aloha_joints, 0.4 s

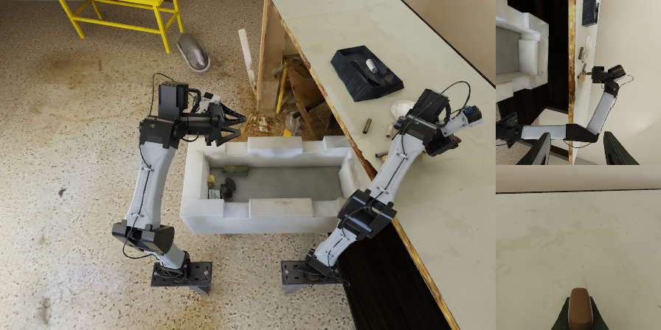R joints -37 105 120 -54 48 26, 288 -605 567, -3 -91 -42, -100 0 8, 14. L joints -12 92 116 -62 62 -58, 309 15 632, 19 -94 -29, 11 -28 95, 52. Camera -149 -1 1181, 52 -1 -86, -1 -100 0
[-0.204, 1.602, 2.026, -1.090, 1.074, -1.020, 0.56, -0.649, 1.834, 2.096, -0.934, 0.844, 0.453, 0.16]

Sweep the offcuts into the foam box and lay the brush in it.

[-0.204, 1.602, 2.026, -1.090, 1.074, -1.020, 0.57, -0.634, 1.799, 1.987, -0.683, 0.521, 0.164, 0.00]
